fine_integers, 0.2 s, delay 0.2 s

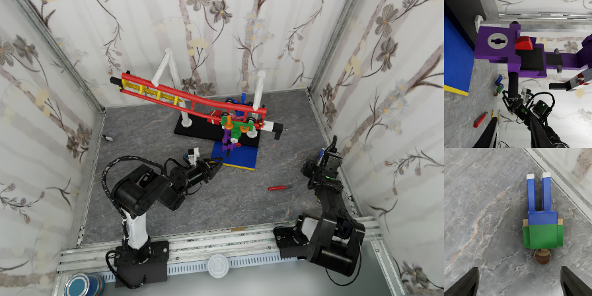R 250 -421 64, 60 -25 -76, -51 -85 -12, 79. L 293 -21 127, 46 -89 0, -1 -1 100, 33. Camera -129 -4 961, 50 -3 -86, -10 -99 -2
25016,-42068,6353,27579,-8314,10570,7900,29310,-2063,12697,15447,3621,3793,3339

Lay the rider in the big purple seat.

25035,-44391,6091,26793,-7571,10366,7938,29308,-2063,12694,15448,3621,3792,3438
